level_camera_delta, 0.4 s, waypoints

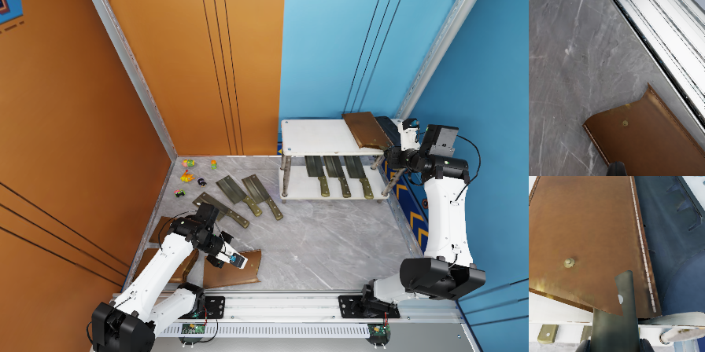R 427 523 535, -1 57 82, 100 -2 3, 32. L -98 743 263, 64 77 -7, -47 32 -82, 0. Camera 891, -1 77 64, 100 1 0

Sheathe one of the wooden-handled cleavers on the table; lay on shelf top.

R501512499495501502529 L500500500500500500500
